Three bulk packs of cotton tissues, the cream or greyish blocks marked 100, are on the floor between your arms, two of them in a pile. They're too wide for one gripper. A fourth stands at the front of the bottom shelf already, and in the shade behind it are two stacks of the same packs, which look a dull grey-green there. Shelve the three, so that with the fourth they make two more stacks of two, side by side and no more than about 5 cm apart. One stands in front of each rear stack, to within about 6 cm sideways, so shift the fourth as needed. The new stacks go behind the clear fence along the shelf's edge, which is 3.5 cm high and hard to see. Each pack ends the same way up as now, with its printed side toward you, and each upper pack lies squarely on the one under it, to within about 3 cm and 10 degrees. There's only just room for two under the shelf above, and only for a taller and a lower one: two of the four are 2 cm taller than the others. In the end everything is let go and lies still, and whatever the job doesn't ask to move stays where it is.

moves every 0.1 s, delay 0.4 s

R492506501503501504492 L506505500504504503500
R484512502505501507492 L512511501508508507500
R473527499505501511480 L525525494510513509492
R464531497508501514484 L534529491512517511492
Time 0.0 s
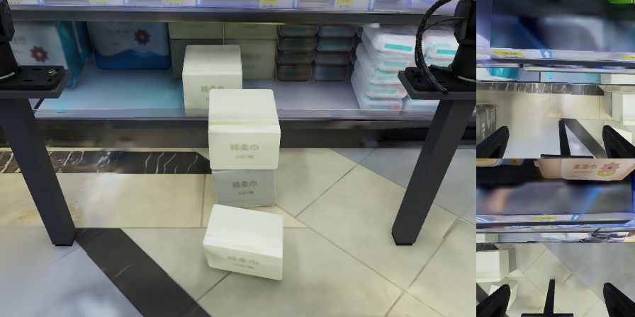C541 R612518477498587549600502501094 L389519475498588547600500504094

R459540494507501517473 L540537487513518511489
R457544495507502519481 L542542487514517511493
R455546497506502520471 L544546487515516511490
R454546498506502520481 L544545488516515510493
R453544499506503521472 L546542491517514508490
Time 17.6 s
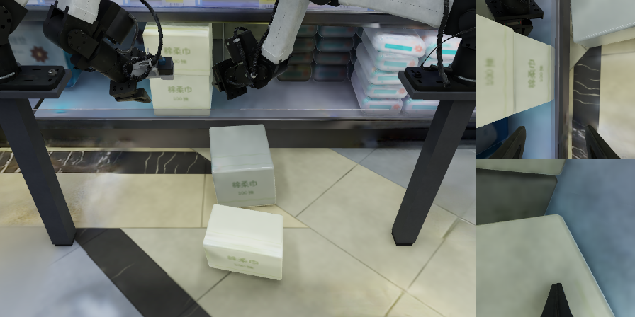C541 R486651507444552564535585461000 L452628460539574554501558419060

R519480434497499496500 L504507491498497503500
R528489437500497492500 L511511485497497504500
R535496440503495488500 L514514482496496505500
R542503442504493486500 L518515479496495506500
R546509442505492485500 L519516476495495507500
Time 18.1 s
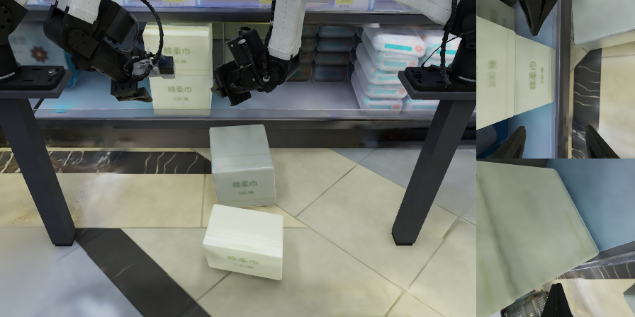C541 R487643480439555557540583462000 L454628458540575553501557418060

R553516440505490483500 L521516474496496507500
R558522439504490482500 L520517475496496507500
R562523439504490482500 L516519473499496504500
R566525439503490482500 L514520471501496501500
R570522441502491482500 L506525465504497497500
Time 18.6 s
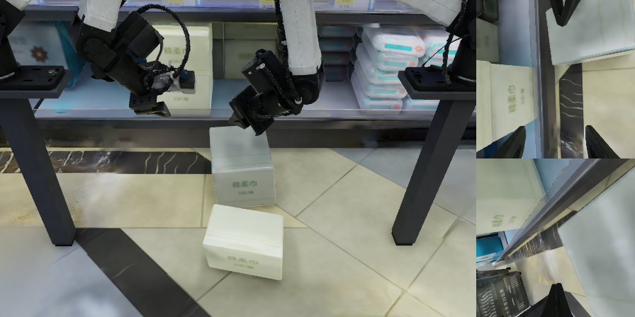C541 R501648450440565547559575472000 L468633447542578547496553415060

R571519444502492483500 L499531461506498494500
R572517447502492483500 L491534458508499493500
R574517450503493483500 L491532457509499490500
R577516455505492482500 L492532458510500490500
R578516461507491481500 L490533459511501492500
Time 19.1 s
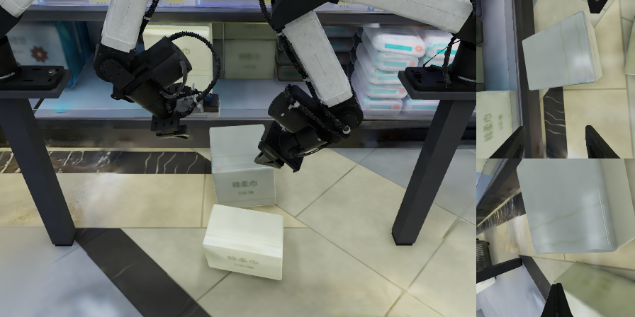C541 R517655419441573535575565492000 L477641430546578542491551415060

R561514471508492483500 L491530469511500496500
R543512481508494486500 L491527477511500500500
R520507500508498487500 L502517489509497502500
R501503510507501489500 L510510496507496503500
R503505524508504488500 L502511509507495506500
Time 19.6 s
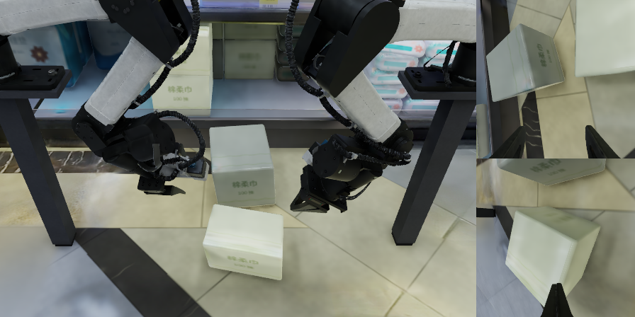C541 R534660387441579516581557515000 L477656404557572540483558420060

R510508530509505487500 L495512515507496508500
R519508529509504487500 L491509516507496507500
R523507525509503488500 L489507517506496506500
R524506522508502488500 L489505517506496504500
R523505522507502489500 L490504516505496504500
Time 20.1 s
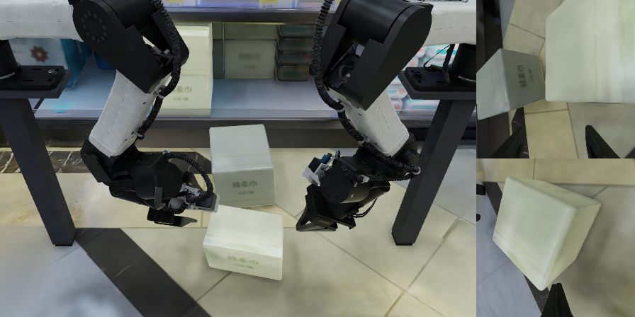C541 R532662383442580515582555517000 L483661396559571539482559421060

R523505522507502489500 L491503516505496503500
R523505522507502489500 L491503516505496503500
R523504520507502489500 L492502514505497502500
R521503517506502491500 L493502510504498501500
R515502511504501493500 L494502506503499501500
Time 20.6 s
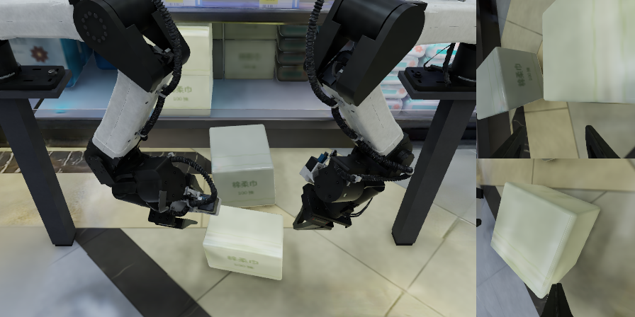C541 R532662384444581516582554518000 L483662396557572541481559422060

R507500505502501496500 L494503505
R501499501 L495503504
R498498499 L496502502
R498498499 L498501501
hold
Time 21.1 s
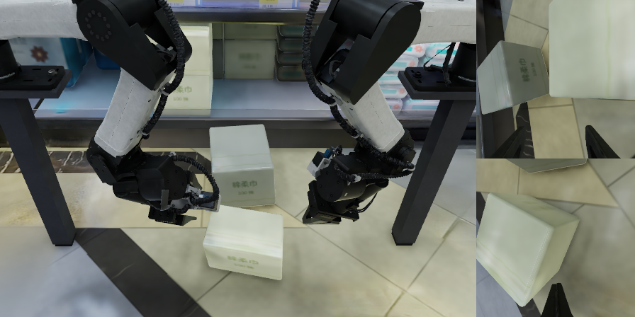C541 R538664389452585522587545520000 L482662399555571544482562423060

hold
hold
R501512501499501501500 L495513502501500501500
R503523502497502500500 L491525504502500502500
R501538502496504501500 L492539503502500502500
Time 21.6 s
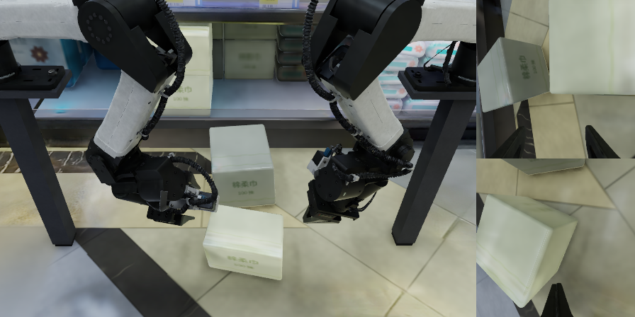C541 R538664389452585522588544520000 L481662400554571545482562424060

R501550502495505502500 L498543500501500501500
R497550501495505503500 L507540496500501500500
R494545501495504503500 L510536495
R486531501496503505500 L516523493500501499500
R480521501497501506500 L522513491499502497500
R468505496496500511500 L533498487497501493500
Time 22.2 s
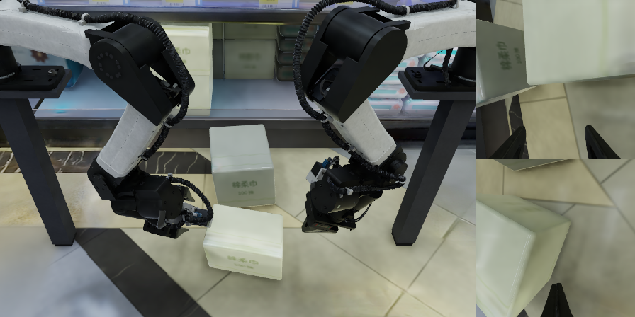C541 R538676390454586522589543516000 L478678402552572547480563425060

R457494491494499516500 L543488484495500488500
R453485493488498520500 L540483485494495486500
R449478496482497522500 L538480486493490484500
R446473509475497524500 L533479490493484481500
R441467519471497526500 L533477492493479478500
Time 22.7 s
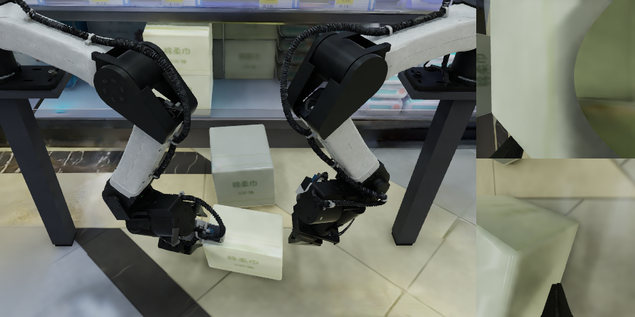C541 R529682390449583520586550509000 L487683398556569545485562423060

R435464524472498527500 L535476490493479476500
R430461525476498527500 L538475487493481475500
R424456516483496529500 L546473480492486474500
R417451512490496532500 L553471475492491473500
R411444504495496535500 L564462470491494471500
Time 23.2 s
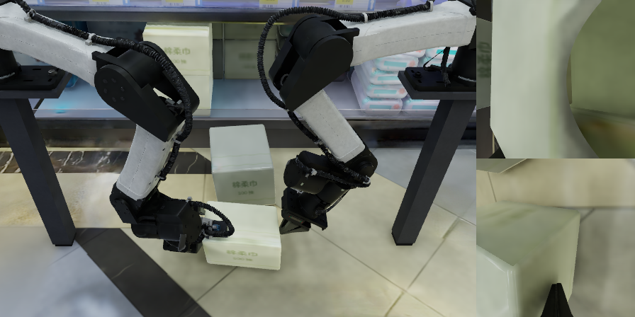C541 R526681401450586502586550490000 L484684402549568555499564423060

R404437501499496538500 L574452466490496468500
R403430501499496539500 L579441467490497465500
R402423501498496540500 L583430467490497462500
R404416502497497540500 L581421471491497463500
R406411504496497540500 L580415475492497463500
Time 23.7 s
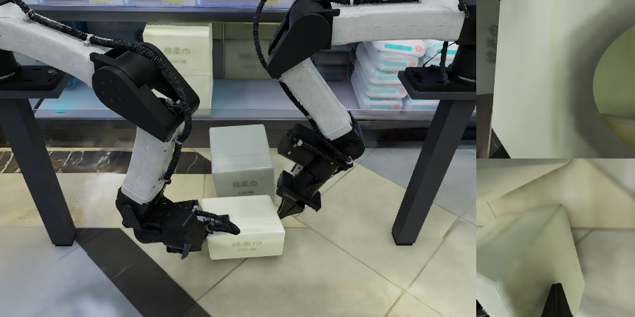C541 R525681407450586492585548478000 L484684403546566560510563423060

R408412505496498540500 L580416475492497463500
R409416507496499539500 L580420475492498463500
R409424506498499539500 L581428474492498463500
R410430505499499539500 L581433474492498463500
R411434504500498539500 L582437473492498463500
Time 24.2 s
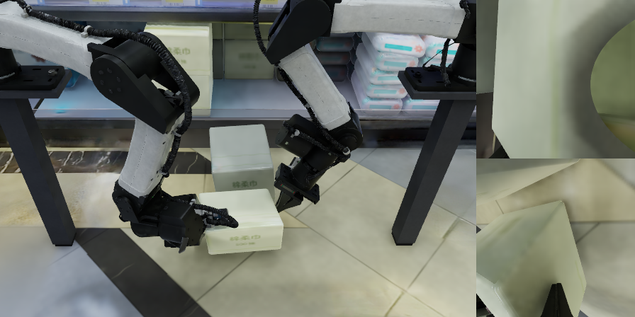C541 R524675407450586489585547476000 L483678403546565560510563423060

R411434504500498539500 L582438472492497463500
R411434504500498539500 L583438472492497463500
R410434504500498539500 L583438472492497463500
R410434504500498539500 L583438472492497463500
R410434504500498539500 L582438472492497463500
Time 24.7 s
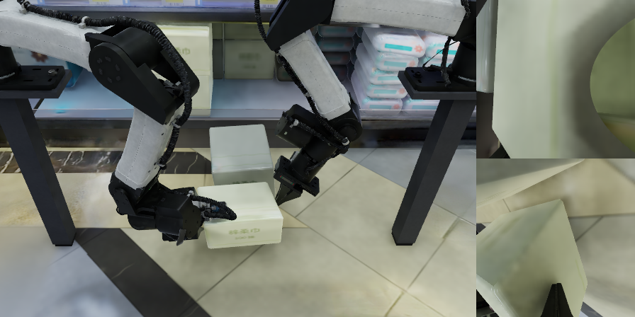C541 R524672408450586488585546474000 L483675404547565560510563423060

R404415505502497545500 L586426474492498461500
R397396506504495551500 L590414476492498459500
R402386508507495550500 L589400479493498459500
R406381510509494550500 L587392481493499459500
R413375512512493548500 L585381482494500458500
R419373514514493546500 L582374484494501458500
R425375518516494543500 L582370487495502458500
R431381522516494540500 L582370489495503459500
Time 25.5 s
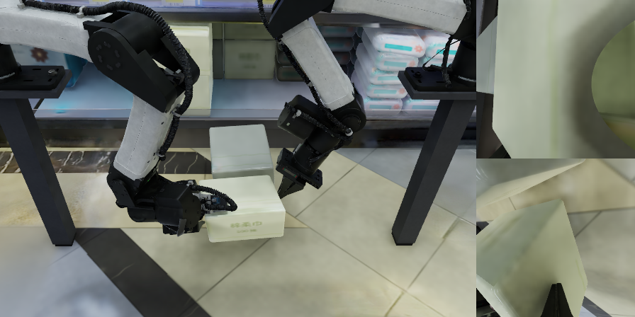C541 R525663408450586488585546474000 L484667405548564560509564424060

R435392532517496538500 L585377496495505460500
R438400539517498537500 L587383501495507461500
R440412551519500536500 L594390514497508461500
R442420560520501535500 L600393522499510460500
R442429572521503535500 L604400534502510461500
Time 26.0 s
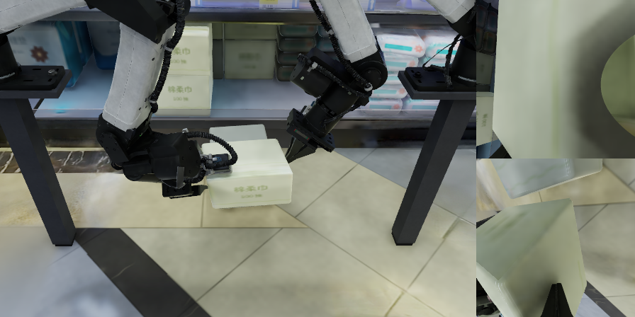C541 R528638412446584493583552482000 L487643409552561560508567426060

R440433581523504536500 L607401543505511461500
R442436585524504536500 L607407548507512464500
R444438588525503534500 L607410551509513466500
R446440588525502533500 L602418551509513468500
R447443588526501532500 L596426552510512471500
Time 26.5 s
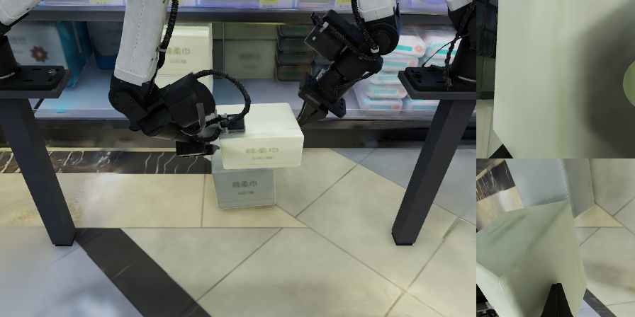C541 R534630430446584507582554479000 L493634429549559564504572430060

R448447579524499530500 L593432544509513472500
R450453571522498528500 L589438536508514473500
R448456559520495527500 L587437525507515471500
R448460550518493526500 L586435518507515470500
R444459538518490525500 L582435506506516469500
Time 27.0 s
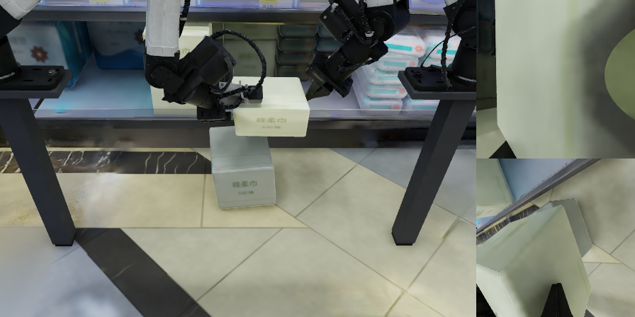C541 R542628455449582528576558469000 L500631457541558571501577437060

R441458530517488525500 L579434498505516468500
R439457524517486525500 L577434493505516468500
R439457523517486525500 L577434491505516468500
R439456523517486525500 L577434492504516467500
R439457523516486525500 L577434492504516467500
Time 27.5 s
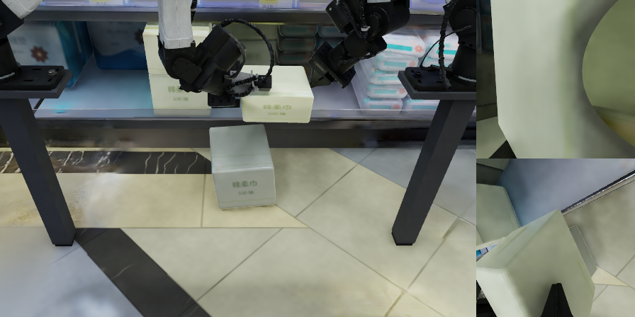C541 R545629466452580536573559465000 L504632467538557573499579439060

R439457523516486525500 L577434491504516467500
R439457523517486525500 L577434492505516467500
R439454533520487527500 L581430498506518467500
R440451543524489529500 L586426504507520466500
R443451555527490530500 L587426517508520467500
R445450563530491531500 L588427525509521467500
R446450567531491532500 L588427532509521468500
R447450567532490533500 L587428535509522468500
R448451564532488533500 L588427536510522469500
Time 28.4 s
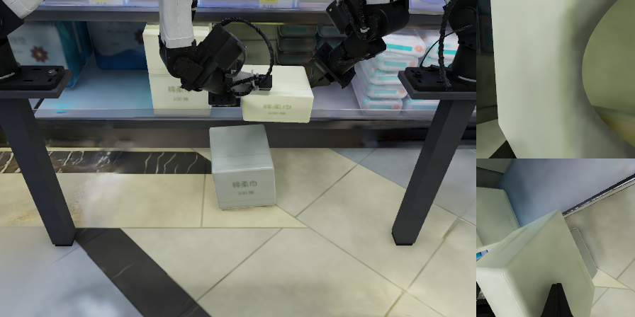C541 R546630469452579538572560465000 L504633471539557572497579439060

R449452561531487532500 L588426536511522469500
R450454558531486531500 L588425535511523469500
R451455554530486529500 L588424533512523469500
R452458546529484527500 L588424527512523469500
R452461538527483524500 L588424521513523468500
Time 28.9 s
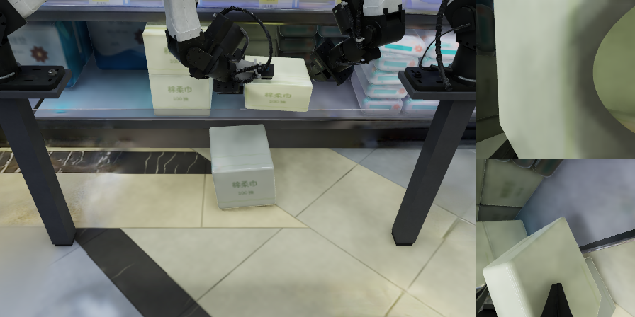C541 R549633488450568554562572467000 L507635490538557573496579439060

R451466525524482521500 L587427510511523468500
R450470516522481518500 L587431502510523468500
R449475508520480516500 L586435496508523468500
R449479506520479514500 L587438493507522468500
R450481505520480513500 L586441493506522467500
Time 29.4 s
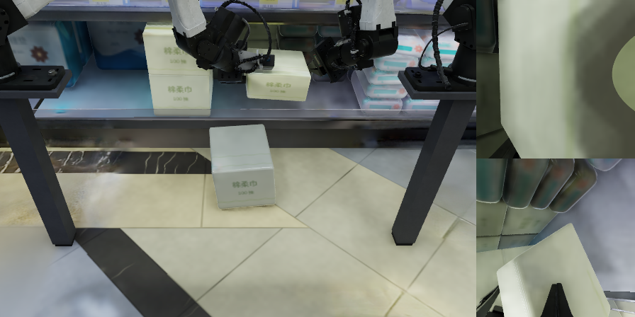C541 R550637505448555566553581474000 L508638506538557573497580440060

R451483504520480512500 L586442493505521467500
R455485504519482511500 L581445494505519468500
R459488503517483510500 L577448494505518470500
R465495498513485508500 L572454492505518474500
R469501494509487506500 L566463489504517478500
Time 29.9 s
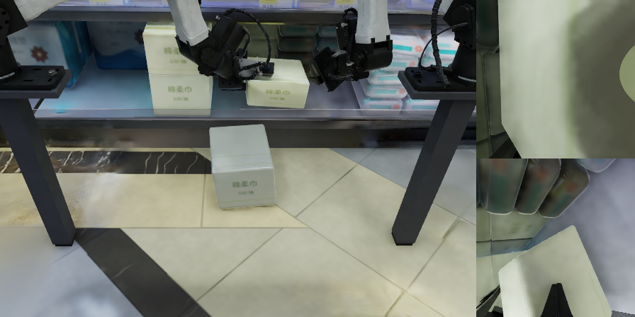C541 R550645506449555566553581474000 L508647507538561570497576435060

R471501492507487506500 L560467489503516479500
R473505490505488505500 L556473487502515481500
R472504489504487505500 L556472486502515481500
R472503488504487505500 L555471486502515481500
R472503488504487505500 L555470485502515481500
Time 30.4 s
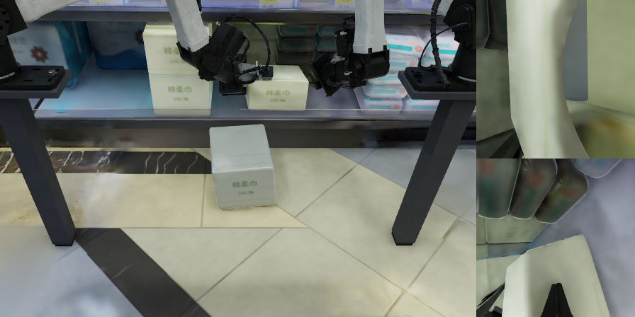C541 R550648509449551569553582478000 L509650509538561570500576435060

R471502488504487505500 L555470485502516481500
R472502488504487504500 L555470485502516481500
R472502488504487504500 L555469485502516481500
R472502488504487505500 L555470485502516481500
R472502488504487504500 L555470485502516481500
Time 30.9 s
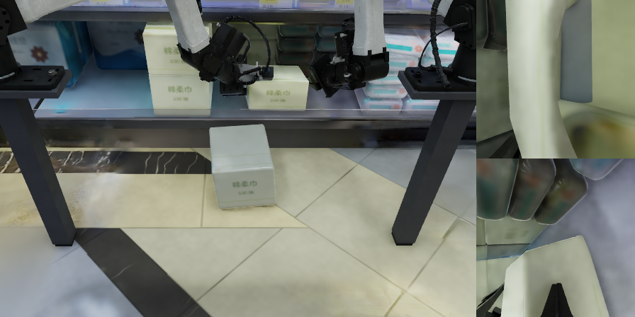C541 R550649509450551570553582478000 L509651510538561570500576435060

R476499490504488504500 L550462490503514482500
R481496493503489503500 L546455495504513482500
R490497493503492502500 L536452498505510484500
R499497493502495501500 L527449501505507485500
R503489490502497501500 L520450493505504487500
R504480490503500501500 L514450488506500489500
R502474477500501502500 L515448472505499489500
R498468469498502504500 L519447456503499488500
R493468455494501505500 L525444441501501486500
R489471445491499505500 L529442435500501483500
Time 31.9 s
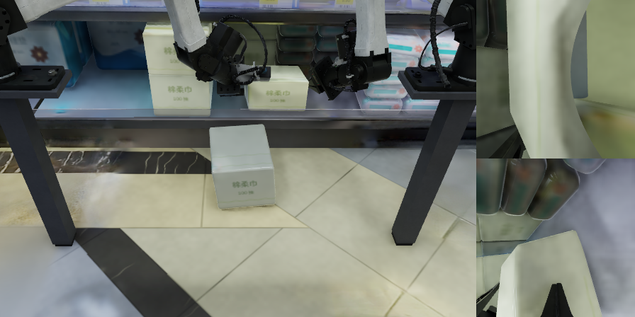C541 R553650503450556566555579474000 L506649506539561569500575434060

R479485441489494506500 L521447439501501480500
R473498443488490508500 L511455445502501478500
R463513456490486512500 L484481451501500480500
R457523462490483515500 L464503454501500482500
R463530464488484517500 L454511456500499484500
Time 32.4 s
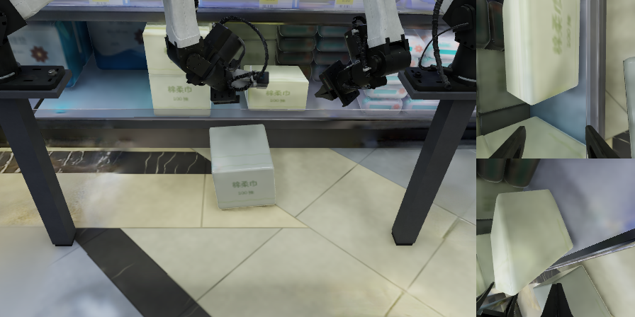C541 R555645478450570551557571458000 L504642480539565565499571430060

R467528465487486518500 L449519454499498487500
R475522468485492516500 L460516458497498490500
R480520468483496512500 L477510465497498491500
R475512481488499508500 L510499480498498490500
R470508493491501504500 L529494490498499491500
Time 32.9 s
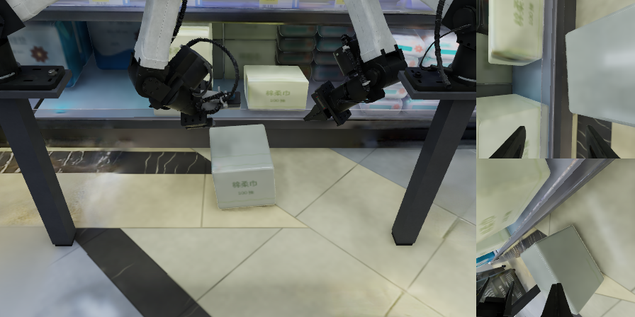C541 R544655463436571530556569455000 L480651459540567563502568426060

R473503495494500502500 L529497496498499494500
R478498498496499501500 L523501500498499498500
R484495503 L516498500
R487494507502500502500 L513495498
R489496507503500503500 L514492498499501496500
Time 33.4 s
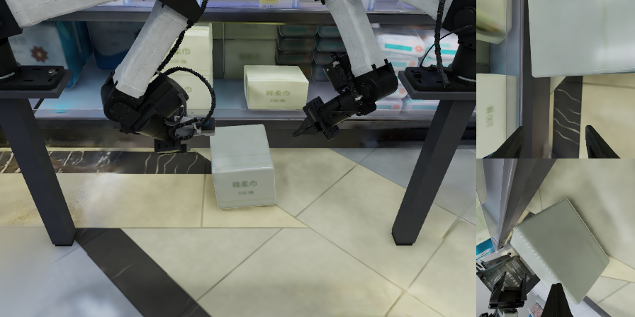C541 R537660455431570517553565446000 L475657450539569561505565424060

R490497505503500502500 L516491498499501495500
R490497506503500503500 L517490498500501495500
R490497506503500503500 L517489499500501495500
R491497506503500503500 L517489499500502495500
R493497505503500502500 L515490500500501495500
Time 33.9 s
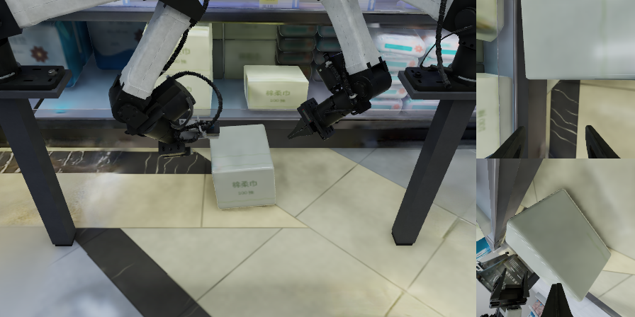C541 R535659455432572515554563444000 L475659450535571561504564423060

R496497503 L510494500500501496500
R498497503 L505498499
R498497503 L503500498
R499498502 L502500499
R499498502 L502500499
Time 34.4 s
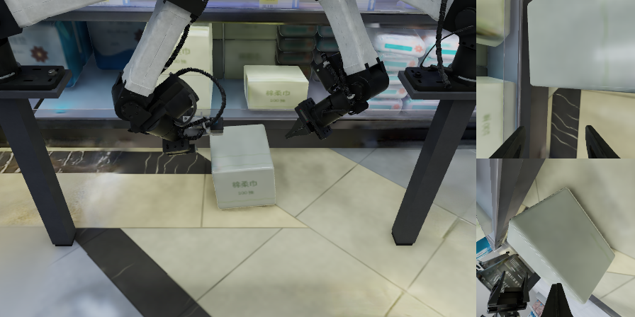C541 R534659455431571515554564445000 L478657451538570561506564423060

L502500499
L502500499
hold
hold
hold
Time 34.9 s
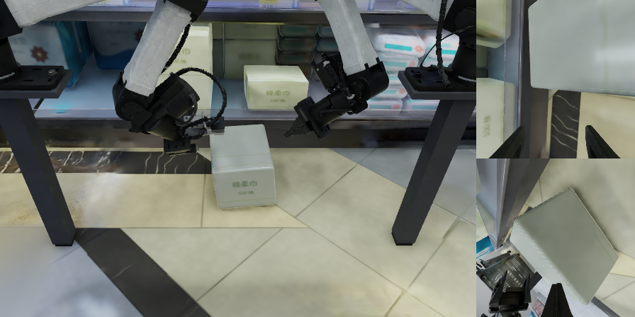C541 R533659456430570516553565445000 L478657450538570561506564423060

hold
L498501500
L498501500
R502513497 L494515498500500502500
R504526494499501499500 L489528496500499504500
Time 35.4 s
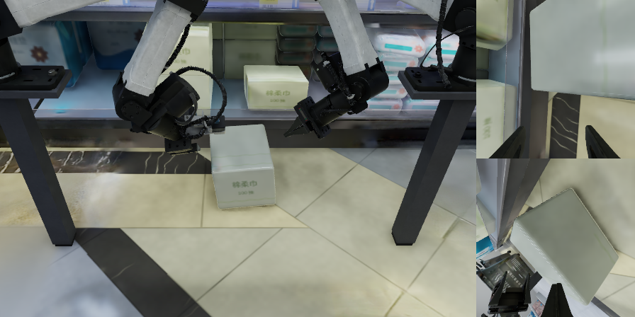C541 R533659456430570516553565446000 L479656450540569560507564423060

R504541493500502499500 L488544496499499505500
R508553488498502498500 L485553495499499506500
R506554485497501497500 L489552498499498506500
R503550486498501497500 L493548499499498505500
R495535488499499499500 L504533499499499502500
R491525486498498500500 L512521498499501500500
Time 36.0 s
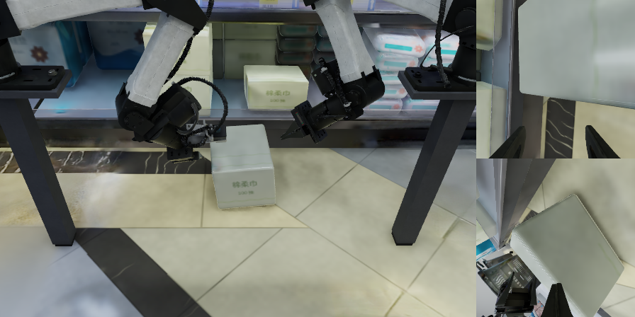C541 R532667457429568519551567447000 L480666450540569560506563423060

R481506490500496504500 L529501497499503494500
R472493494501494508500 L544488497500505489500
R462477499504492513500 L561467499501506481500
R446460504508489520500 L585446501503508471500
R439444506508487523500 L595425503504510465500
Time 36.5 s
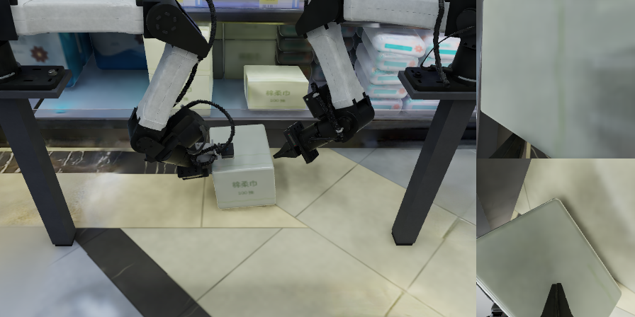C541 R526677457427566520550570449000 L487676451544567560509564423060

R432429508508485527500 L604406504506511459500
R434420507506485528500 L601396506507512458500
R436412506504485529500 L598386508508513457500
R438409509505486530500 L596384511508512457500
R439410512506486531500 L594386515509511457500
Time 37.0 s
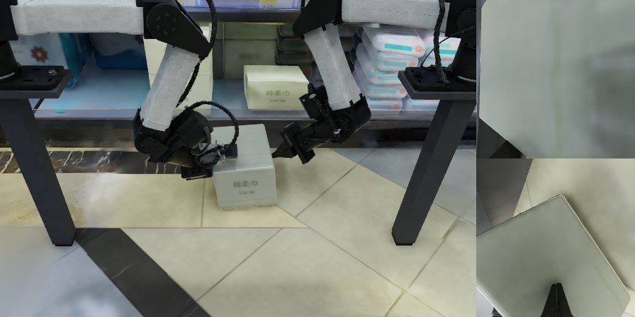C541 R525677457428566520550569448000 L487676451543567560508564423060

R439418512508485531500 L595394515509511456500
R439423511509484531500 L595399514509511457500
R440428509510484530500 L596404512509511457500
R440430506510483530500 L596404510509512457500
R440430506510483530500 L596405510510511457500
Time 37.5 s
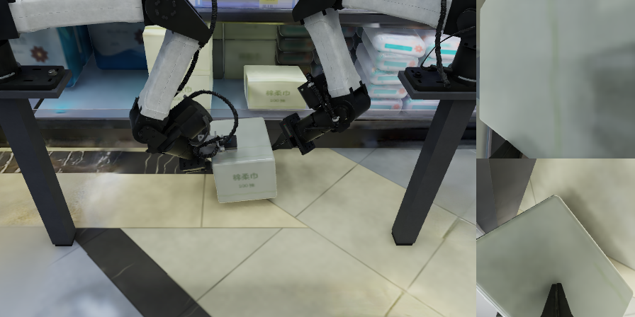C541 R525670458429568519548566442000 L487669451543568559508563423060

R440430507511483530500 L596405510510511457500
R440430507511483530500 L596404510510511457500
R440430507511483530500 L596404510510511457500
R442421508513484529500 L597399510509512458500
R444412510515484527500 L598393509509513459500
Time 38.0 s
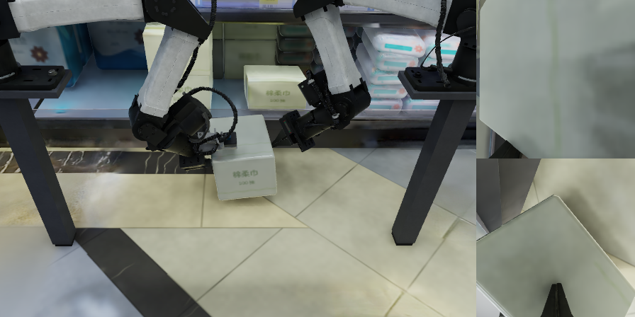C541 R525669458429568519547566441000 L487669451543568559508563422060

R449403512516487524500 L597384509508514462500
R452399514517489521500 L595380510509514465500
R456393514518489519500 L595371511509515467500
R460390513518490516500 L595367511509516468500
R463387513517490517500 L598360512509517468500
R466387514516491518500 L600357514510517468500
R468389516515492521500 L603354516511518468500
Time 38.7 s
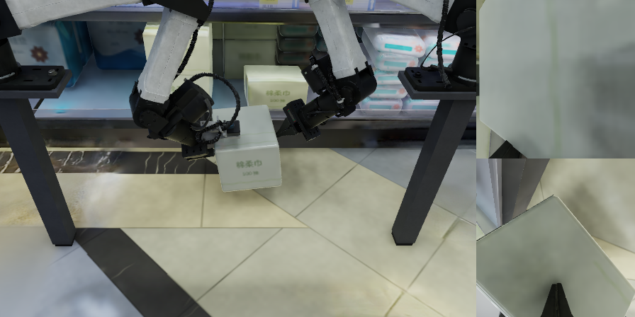C541 R528657458434572521549563439000 L490658452545568558506562422060

R470391518515494523500 L605350518511518467500
R472394520515495526500 L605348519512518466500
R475397522515496528500 L606347520512518465500
R475405522514496529500 L606352519512517463500
R473411521513495529500 L602354517512517462500
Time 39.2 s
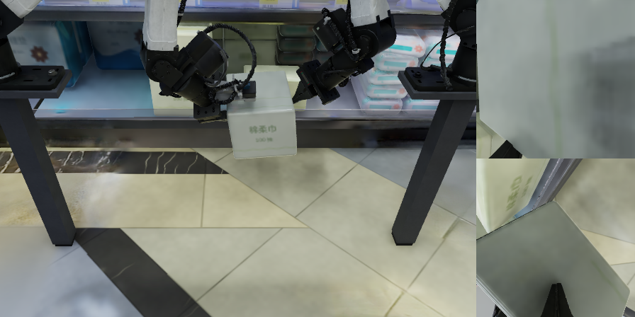C541 R538632461444577531550560438000 L499633458546568557501563423060

R467419518514493529500 L597359513512516460500
R463423515514490529500 L595360510512516459500
R457434510513487527500 L589370504511516459500
R453442506512485526500 L585378500511516459500
R450447503511483525500 L581383497511516459500
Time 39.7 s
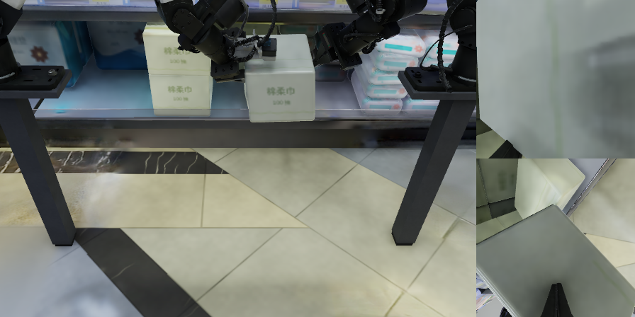C541 R548613467447572545537567436000 L509614466547567557497566425060

R449448502511482525500 L581385496511516458500
R449448502511482524500 L581385496511516458500
R449448502511482524500 L581385496511516458500
R449448502511482524500 L581385496511516458500
R449448502512482524500 L581385496511516458500
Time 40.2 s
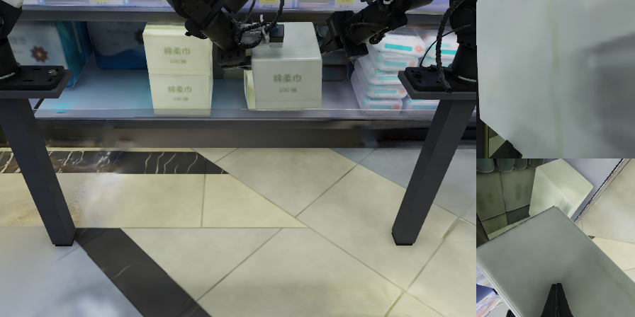C541 R550609469448570548533569435000 L511611468547567557497566425060

R449448502512482524500 L581384496511516458500
R445444513516483527500 L580389502510516459500
R440440523520484530500 L579395508510515460500
R440449529519486529500 L577409514508515463500
R441459533519487529500 L576424518507515466500
R442462536518488528500 L577432523507516467500
R445463536517489527500 L579438525508516467500
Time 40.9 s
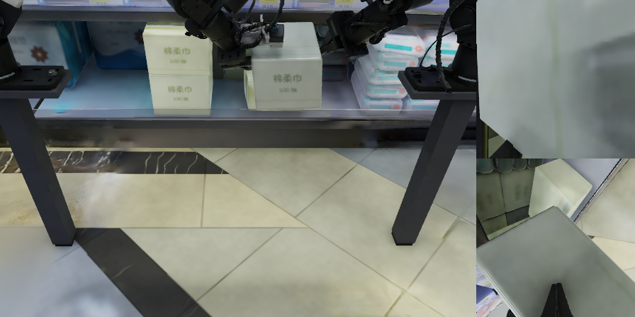C541 R550609470448570549532569435000 L511611468547568557497565424060

R445458538517488526500 L579433528509516467500
R443455540518488527500 L577428531511516468500
R442452542518488527500 L576424534511516469500
R442453541518487526500 L576424534511516469500
R445457535516486524500 L575428530511516471500
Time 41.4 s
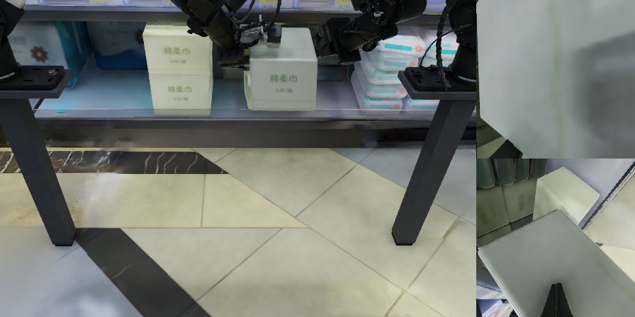C541 R550616478450568554525571434000 L510616478544572554495562422060

R447462529514486522500 L572434526511516472500
R451469519511485520500 L566442518510515474500
R454476512509485517500 L561449512508514477500
R458481504507485515500 L557455506507513479500
R461486499505485513500 L554461502506513480500
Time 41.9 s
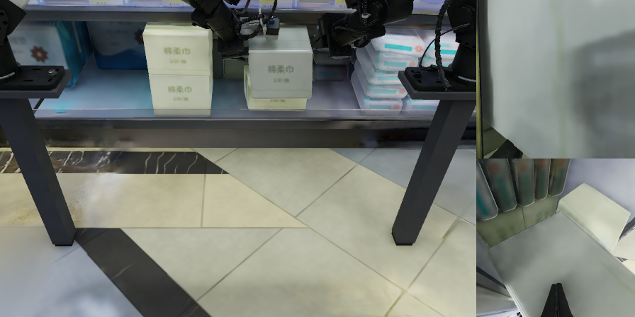C541 R549616493452561563515576437000 L510617492542572556497562422060

R461485497504485513500 L554460501506513480500
R461485497504485513500 L554460501507513480500
R461485497504485512500 L554460501507513480500
R461485497504485512500 L554460501507513480500
R461485497504485512500 L554460501507513480500
